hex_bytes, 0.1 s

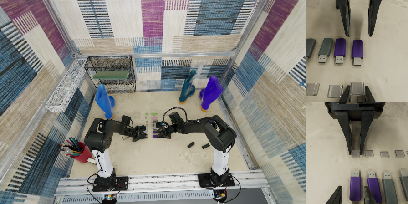R 21 854 409, -83 56 -4, -3 2 100, 29. L -67 882 408, 84 54 3, 4 0 -100, 17. Camera 896, -1 77 64, 100 1 0

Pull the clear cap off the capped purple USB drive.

7B483575F8297FC7F1AFD7FE7FC7FE800800800FA0
